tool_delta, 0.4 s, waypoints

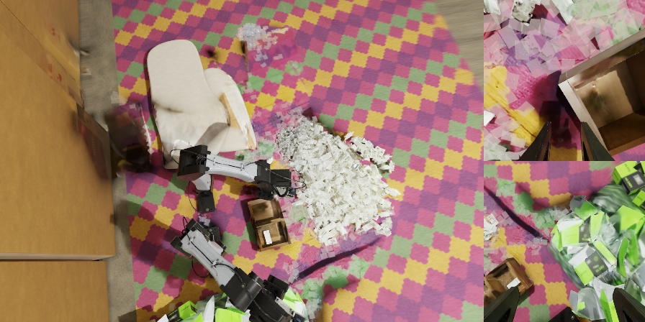R 105 979 -129, 43 88 -21, -46 1 -89, 92. L 113 1202 269, 18 98 -7, -26 -2 -97, 30. Camera 1292, 0 95 32, 100 0 0

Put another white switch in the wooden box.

R500500500500500500500 L479417496514502440498
